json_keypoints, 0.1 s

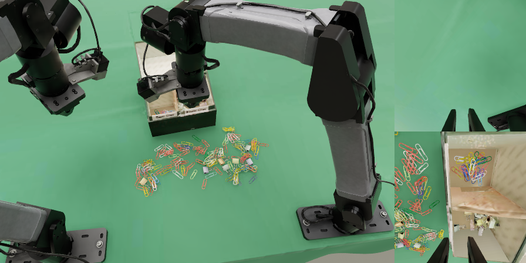R 291 5 114, 15 1 -99, 98 12 15, 24. L 243 274 174, 18 17 -97, -72 -65 -25, 17. Camera -151 33 622, 56 -6 -82, -10 -99 0
{"right": {"points": [272.9, 4.3, 232.5, 268.9, 2.5, 110.6, 312.3, 8.0, 117.1]}, "left": {"points": [221.5, 252.9, 290.1, 229.6, 261.7, 169.3, 256.3, 285.6, 178.4]}}

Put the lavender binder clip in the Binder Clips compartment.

{"right": {"points": [235.0, -2.4, 246.4, 223.3, -4.2, 124.4, 272.7, 1.6, 129.8]}, "left": {"points": [221.3, 252.9, 290.4, 229.9, 262.0, 169.7, 255.9, 285.3, 178.6]}}
